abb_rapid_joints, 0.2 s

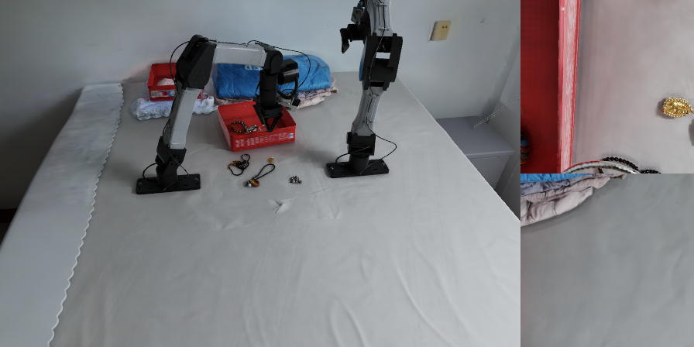R joints -13 78 99 -84 -7 -11, 277 -353 301, 47 2 -88, -1 -100 -2, 92. L joints -66 112 96 -75 1 8, 147 -26 105, -2 2 -100, -96 -28 1, 48. Camera -1049 153 856, 78 -10 -62, -13 -99 0
T_ROB_R: MoveAbsJ [-13.1,77.6,98.7,-84.1,-7.1,-10.6], vmax, fine, tool0;
T_ROB_R: g_MoveTo 92.1;
T_ROB_L: MoveAbsJ [-66.2,112.2,96.1,-75.1,0.5,7.8], vmax, fine, tool0;
T_ROB_L: g_MoveTo 48.1;

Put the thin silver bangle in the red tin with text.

T_ROB_R: g_MoveTo 92.2;
T_ROB_L: MoveAbsJ [-59.6,108.9,94.6,-74.5,-0.3,21.4], vmax, fine, tool0;
T_ROB_L: g_MoveTo 42.9;
